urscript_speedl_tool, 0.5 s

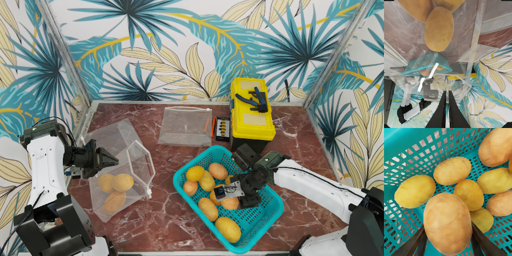R 179 774 310, -24 97 -3, -23 -3 97, 64. L -230 642 373, 67 69 27, -28 -11 95, 4. Camera 875, 2 78 63, 100 -3 0

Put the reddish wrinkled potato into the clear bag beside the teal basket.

speedl(in_tool([0.009, 0.000, -0.081, 0.01, 0.00, -0.02]), a=5) # right
rq_move(144) # right
speedl(in_tool([0.000, 0.000, 0.000, 0.00, 0.00, 0.00]), a=5) # left
rq_move(255) # left
